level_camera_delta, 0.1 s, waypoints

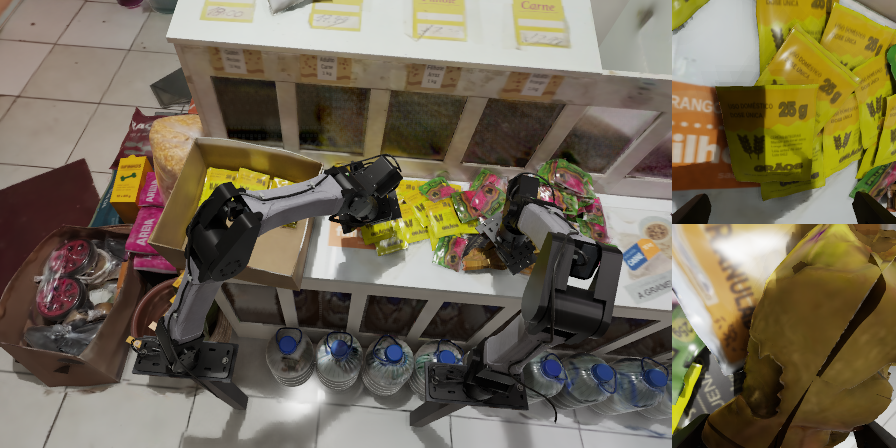R 423 871 460, 22 96 17, 48 4 -87, 91. L 110 826 525, 31 89 34, 92 -37 11, 92. Camera 919, 2 85 52, 100 -2 0

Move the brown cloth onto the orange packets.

R492497498498499506501 L499500500500500500500
